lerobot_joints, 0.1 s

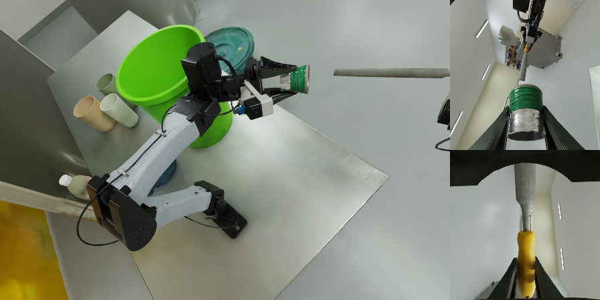R joints 24 96 77 10 -11 -89, 476 -64 315, 81 57 -16, 16 5 99, 26. L joints 13 61 48 2 63 76, 317 231 322, 64 -77 -8, -35 -19 -92, 48. Camera 52 1 707, 14 53 -84, 65 -69 -32
{"right_j1.pos": 23.9, "right_j2.pos": 95.9, "right_j3.pos": 76.8, "right_j4.pos": 9.9, "right_j5.pos": -10.9, "right_j6.pos": -88.8, "right_grip.pos": 29, "left_j1.pos": 13.3, "left_j2.pos": 61.0, "left_j3.pos": 47.9, "left_j4.pos": 2.3, "left_j5.pos": 63.3, "left_j6.pos": 76.4, "left_grip.pos": 52}

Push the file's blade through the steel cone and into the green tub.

{"right_j1.pos": 24.8, "right_j2.pos": 93.5, "right_j3.pos": 75.4, "right_j4.pos": 10.4, "right_j5.pos": -11.8, "right_j6.pos": -90.7, "right_grip.pos": 0, "left_j1.pos": 13.5, "left_j2.pos": 60.5, "left_j3.pos": 48.9, "left_j4.pos": 1.3, "left_j5.pos": 66.0, "left_j6.pos": 77.0, "left_grip.pos": 6}
